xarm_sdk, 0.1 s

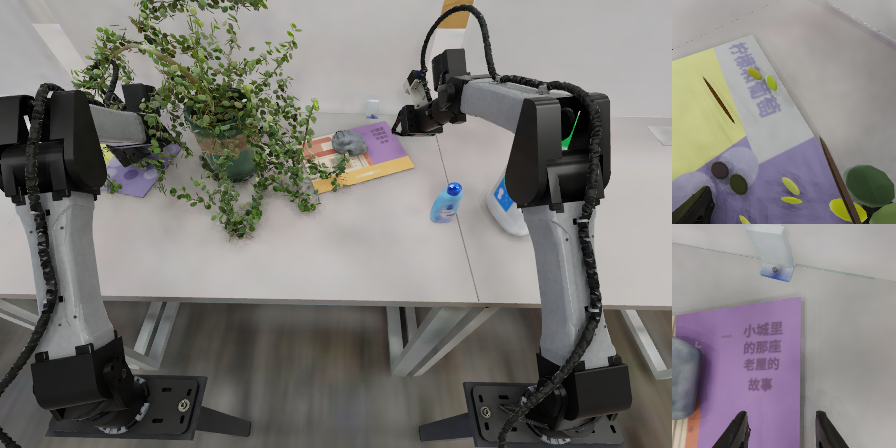R 614 -160 51, 52 40 -76, 34 -91 -24, 42. L 582 521 16, 48 65 -59, 79 -61 -4, 93. Camera -47 -2 566, 58 1 -82, 2 -100 0
right.set_servo_cartesian([614.4, -159.6, 51.1, -162.2, -37.3, 9.6])
right.set_gripper_position(386)
left.set_servo_cartesian([582.1, 521.4, 15.9, -176.3, -54.0, 49.1])
left.set_gripper_position(850)

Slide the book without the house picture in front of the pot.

right.set_servo_cartesian([614.6, -159.5, 51.3, -162.2, -37.3, 9.6])
right.set_gripper_position(383)
left.set_servo_cartesian([538.6, 524.4, -14.1, -170.4, -47.8, 43.5])
